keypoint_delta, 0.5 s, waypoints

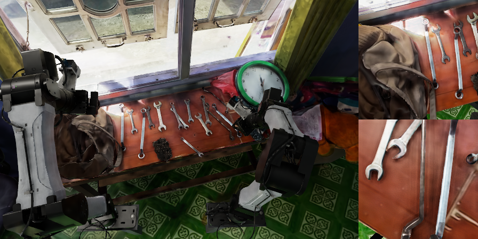R 247 763 436, -37 87 33, 73 5 69, 19. L -292 542 375, 1 88 48, 100 -1 1, 95. Camera 848, 1 86 52, 100 -1 0

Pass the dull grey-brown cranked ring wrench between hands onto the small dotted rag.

R475544520511501510506499502
